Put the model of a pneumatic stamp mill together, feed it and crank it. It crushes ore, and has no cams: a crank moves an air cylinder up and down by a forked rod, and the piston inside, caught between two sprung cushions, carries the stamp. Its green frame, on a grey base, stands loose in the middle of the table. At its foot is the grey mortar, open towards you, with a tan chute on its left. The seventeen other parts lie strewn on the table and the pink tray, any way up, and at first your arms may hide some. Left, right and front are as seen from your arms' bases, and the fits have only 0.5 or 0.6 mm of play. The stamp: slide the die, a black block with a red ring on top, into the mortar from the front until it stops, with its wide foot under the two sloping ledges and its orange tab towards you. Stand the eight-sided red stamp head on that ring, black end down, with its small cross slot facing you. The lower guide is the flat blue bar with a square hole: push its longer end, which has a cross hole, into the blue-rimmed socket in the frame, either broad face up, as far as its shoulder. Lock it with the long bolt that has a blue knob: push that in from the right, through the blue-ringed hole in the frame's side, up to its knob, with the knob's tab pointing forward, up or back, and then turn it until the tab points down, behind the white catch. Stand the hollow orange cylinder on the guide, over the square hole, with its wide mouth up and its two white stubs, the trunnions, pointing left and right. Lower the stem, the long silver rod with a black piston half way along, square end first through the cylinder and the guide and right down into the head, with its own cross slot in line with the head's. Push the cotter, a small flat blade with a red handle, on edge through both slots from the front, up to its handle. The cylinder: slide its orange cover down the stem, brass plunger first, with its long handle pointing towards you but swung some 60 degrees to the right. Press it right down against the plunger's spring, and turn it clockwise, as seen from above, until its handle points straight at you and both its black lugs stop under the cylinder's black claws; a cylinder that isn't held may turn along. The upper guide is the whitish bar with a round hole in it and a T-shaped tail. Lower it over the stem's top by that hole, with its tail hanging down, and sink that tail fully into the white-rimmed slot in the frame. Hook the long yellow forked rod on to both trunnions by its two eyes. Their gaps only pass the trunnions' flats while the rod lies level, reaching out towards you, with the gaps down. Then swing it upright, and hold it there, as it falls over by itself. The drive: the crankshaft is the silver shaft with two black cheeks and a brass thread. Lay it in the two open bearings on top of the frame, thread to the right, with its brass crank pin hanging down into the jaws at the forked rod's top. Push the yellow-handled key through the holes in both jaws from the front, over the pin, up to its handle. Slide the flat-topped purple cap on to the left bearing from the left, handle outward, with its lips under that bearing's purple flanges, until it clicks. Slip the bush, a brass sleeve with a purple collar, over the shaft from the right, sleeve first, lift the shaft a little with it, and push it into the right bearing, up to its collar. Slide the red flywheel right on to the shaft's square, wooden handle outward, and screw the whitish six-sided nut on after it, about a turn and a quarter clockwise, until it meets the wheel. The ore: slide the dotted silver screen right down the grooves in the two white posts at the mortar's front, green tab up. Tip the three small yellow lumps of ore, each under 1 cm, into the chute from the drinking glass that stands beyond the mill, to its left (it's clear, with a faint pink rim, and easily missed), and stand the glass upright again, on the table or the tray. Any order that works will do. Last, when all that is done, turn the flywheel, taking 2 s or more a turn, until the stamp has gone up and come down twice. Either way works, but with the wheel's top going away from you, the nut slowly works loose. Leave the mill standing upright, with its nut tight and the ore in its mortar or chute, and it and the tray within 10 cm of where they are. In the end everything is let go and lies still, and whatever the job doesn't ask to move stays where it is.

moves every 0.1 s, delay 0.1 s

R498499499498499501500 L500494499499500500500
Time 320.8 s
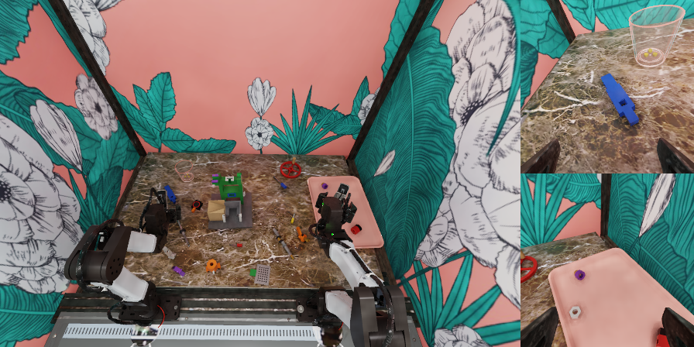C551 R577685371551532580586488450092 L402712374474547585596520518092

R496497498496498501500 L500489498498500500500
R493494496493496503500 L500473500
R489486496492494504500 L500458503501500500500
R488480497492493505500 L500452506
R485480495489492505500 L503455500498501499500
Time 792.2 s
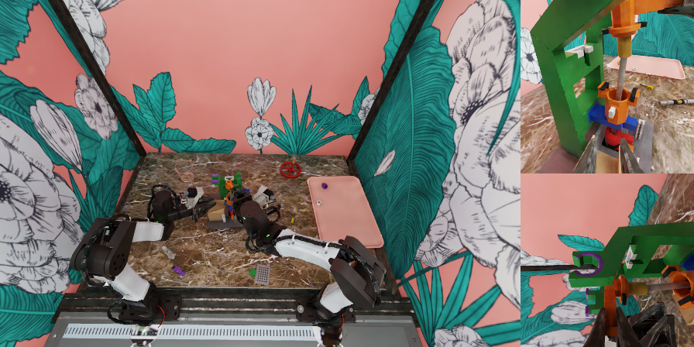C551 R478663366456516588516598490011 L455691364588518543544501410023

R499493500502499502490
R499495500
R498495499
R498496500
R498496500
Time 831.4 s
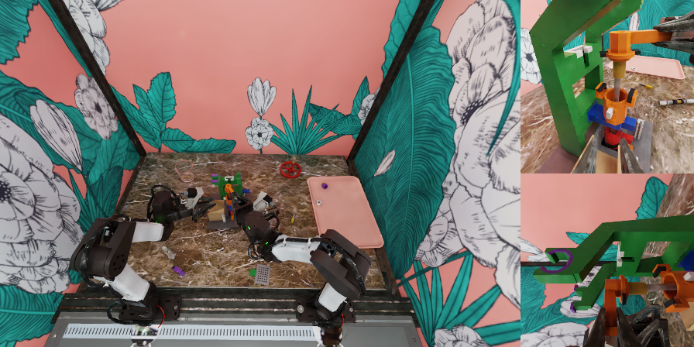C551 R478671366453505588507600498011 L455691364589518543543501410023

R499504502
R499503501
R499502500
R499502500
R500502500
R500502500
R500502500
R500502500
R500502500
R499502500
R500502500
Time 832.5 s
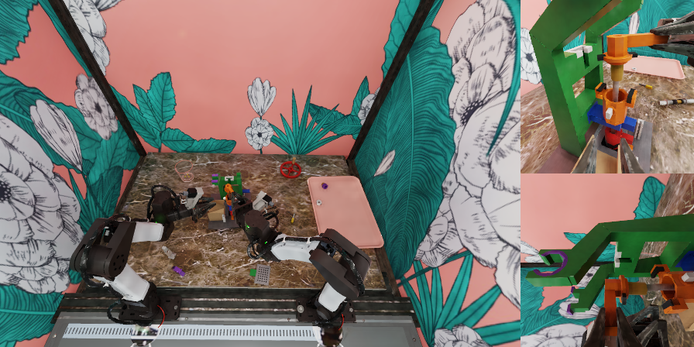C551 R477671366453507588508600496011 L455691364589518543543501410023

R500502500
hold
R501504499
R501507499500500500490
R501509499
R501512499
R501513499
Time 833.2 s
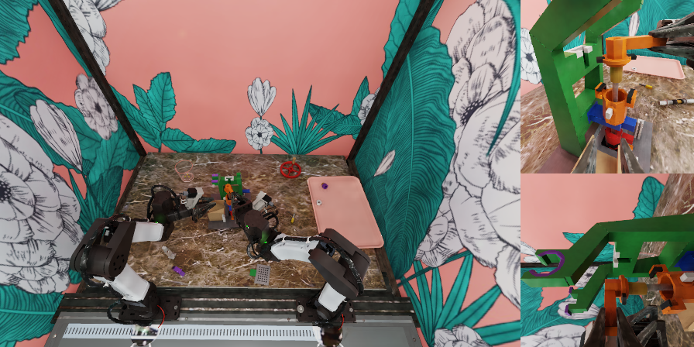C551 R477672367453507588508600496011 L455691364589518543543501410023

R501513499
R502513498
R502514497
R503515497
R502518497
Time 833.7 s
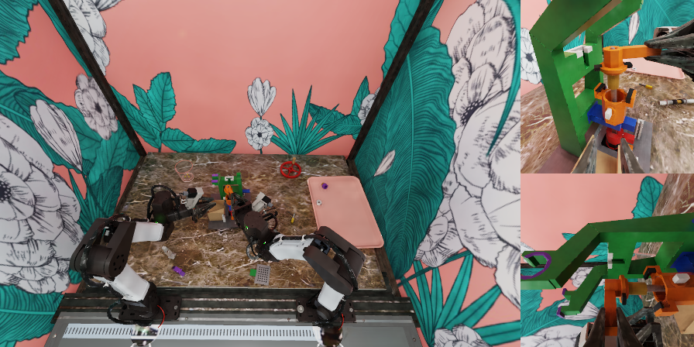C551 R477674367453506588507600497011 L455691364589518543543501410023

R502519497
R501521497498499497490
R500520497498499497490
R500520497497499496490
R500520497497499496490
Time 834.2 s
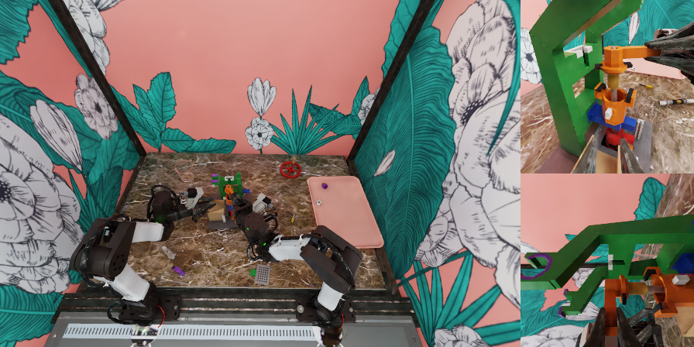C551 R478674367454504589505600498011 L455691364589518543543501410023

R500520497497499496490
R500520497497499496490
R500521497497499496490
R500520497497499496490
R500520497497499496490
R500520497497499496490
R500520497497499496490
R500520497497499496490
R500520497497499496490
R500520497497499496490
R500500500500500500490
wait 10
R500500500
hold
hold
hold
hold
hold
R500503500
R500505500499500498490
R500508499
R500510499498499497490
R500513499498499496490
R500516499497499495490
R500518499497499494490
R499520498497499494490
R500520498497499494490
R500520498497499494490
R500520498497499494490
R500520498497499494490
R500520498497499494490
R500520498497499494490
R500520498497499494490
R500520498497499494490
R500520498497499494490
R500520498497499494490
R500520498497499494490
R500520498497499494490
R500520498497499494490
R499520499497499493490
R499520500497499493490
R499520500496499492490
R499519500496499492490
R499519500496499492490
R499520500496499492490
R499519500496499492490
R499519500497499492490
R499520500496499492490
R499519500496499492490
R499519500496499492490
R499520500496499492490
R499520500496499492490
R499520500496499492490
R499520500496499492490
R499519500496499492490
R499520500496499492490
R499518500497499493490
R500516500497499493490
R499513500497499493490
R500511500497499493490
R500509499498499494490
R500507499498499494490
R500505499498499495490
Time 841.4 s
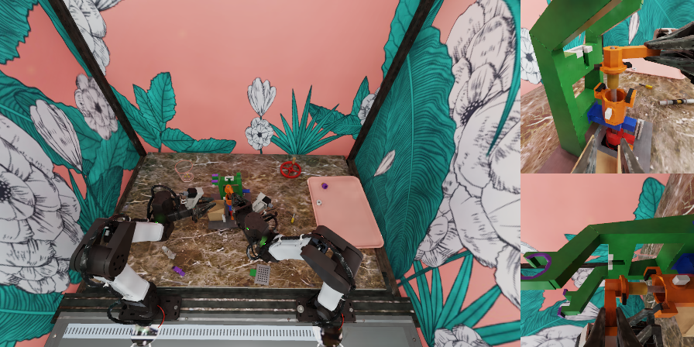C551 R477674367454504589506600498010 L455691364589518543543501410023

R500503499498499495490
R501503499499499495490
R502495499
R502490499
R502489499503500501490
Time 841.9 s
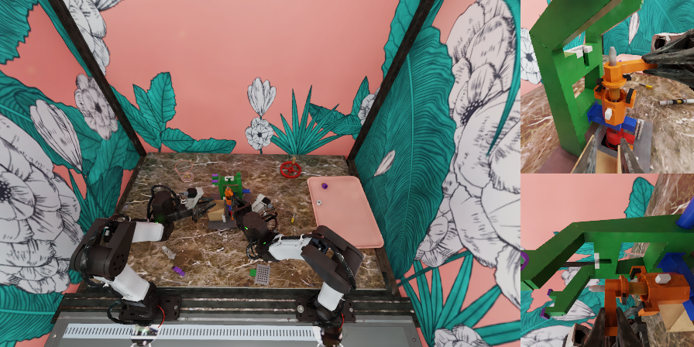C551 R477678367453511588511599494011 L455691364589518543543501410023

R502489499503500501490
R502489499503500501490
R502489499503500501490
R502489499503500501490
R502490499503500501490
R502490500503500501490
R502490500503501502490
R502490500502501502490
R502490500502501502490
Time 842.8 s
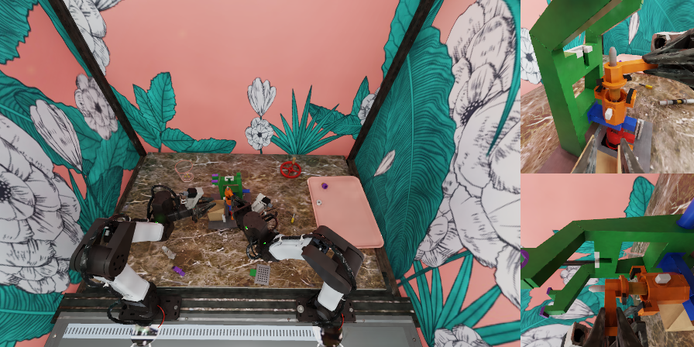C551 R477678367452511587513599495011 L455691364589518543543501410023

R502490500502501502490
R502490500502501503490
R502490500503501503490
R502490500503501503490
R502490500502501503490
R502491500502501503490
R502490500503501503490
R502490500502501503490
R502490500502501503490
R502491500502501503490
R502490500503501503490
R502491500502501503490
R502491500502501503490
R502490500502501503490
R502490500503501503490
R502491500502501503490
R502490500502501503490
R502490500503501503490
R502490500503501503490
R502490500502501503490
R502490500502501503490
R502490500503501503490
R502490500503501503490
R502490500502501503490
R502490500502501503490
R502490500502501503490
R502490500503501503490
R502490500503501503490
R502491500502501503490
R501491500502501503490
R501491500502501503490
R501491500502500503490
R501491500502500503490
R501491500502501503490
R502491500502501503490
R502491500502501503490
R501491500502501503490
R501491500502501503490
R501491500502500503490
R501491500502500503490
R501491500502501503490
R501491500502501503490
R502491500502501503490
R501491500502501503490
R501491500502500503490
R501491500502500503490
R501491500502500503490
R502491500502501503490
R502491500502501503490
R501491500502501503490
R501491500502501503490
R501491500502501503490
R501491500502500503490
R501491500502500503490
R501491500502501503490
R501491500502501503490
R501491500503501503490
R501491500502501503490
R501491500502501503490
R501491500502501503490
R501491500502501503490
R501491500502501503490
R501491500502501503490
R501491500502501503490
R501492500502501502490
R501493500502500502490
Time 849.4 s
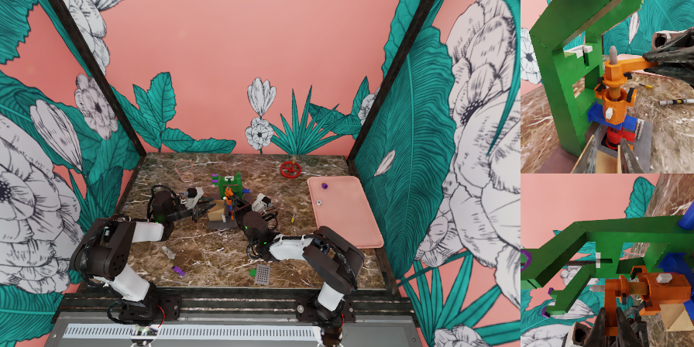C551 R477677367453511587513599495011 L455691364589518543543501410023

R501493500
R500493500
R499493500
R499493500502500502490
R499495500
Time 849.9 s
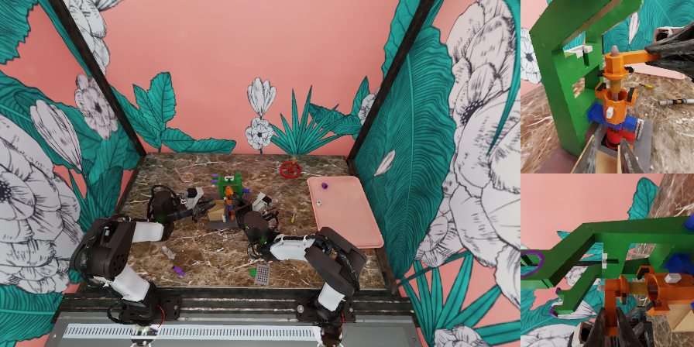C551 R477675367453509588511599496011 L455691364589518543543501410023

hold
R499503501
R499504501
R499505501
R499505501
R499505501
R499505501
R499505501
R499505501
R499505501
R498505500
R498505500
R499505501
R499505501
R499505501
R499505501
R499505501
R499505501
R499505501
R499505501
R499505501
R498505500
R499505500
R499505501
R499505501
R499505501
R499505501
R499505501
R499505501
R499504501
R499505501
R499505501
R499506500
R499508500499501499490
R500510500499501500490
R501512500498501501490
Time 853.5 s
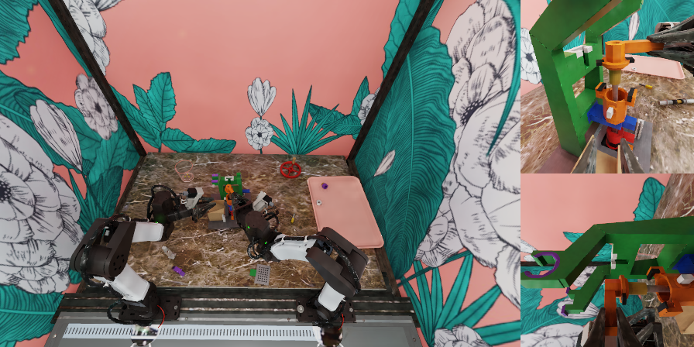C551 R478673367453506588508600498011 L455691364589518543543501410023

R501514500
R501517500497501500490
R500519500497501499490
R500519499496501498490
R500519499496501498490
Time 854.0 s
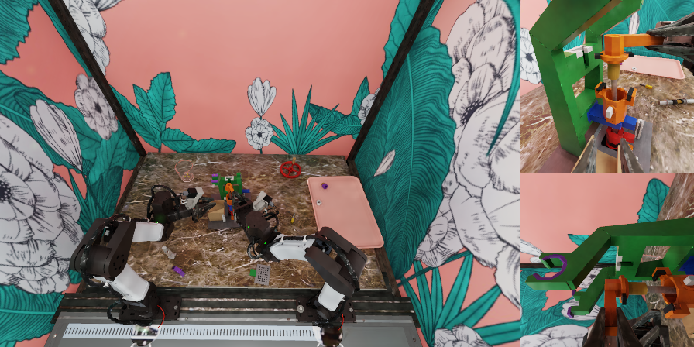C551 R478672367454503589505600499011 L455691364589518543543501410023

R500519499496500498490
R500519499496500497490
R500519499496500497490
R500519499496500497490
R500519498496500497490
R500519498496500497490
R500519499496500497490
R500519499497500497490
R500519499496500497490
R500519498496500497490
R500519498496500497490
R500519499496500497490
R500519499496500497490
R500519498496500497490
R500519498496500497490
R500519499496500497490
R500519499496500497490
R500519498496500497490
R500519498496500497490
R500519499496500497490
R500519499496500497490
R500519498496500497490
R500519498496500497490
R500519499497500497490
R500519499496500497490
R500517498496500497490
R500516498496500496490
R500514498496500496490
R500513498496500496490
R500513498495500496490
R500513498495500496490
R500513498496500496490
R499511498496500497490
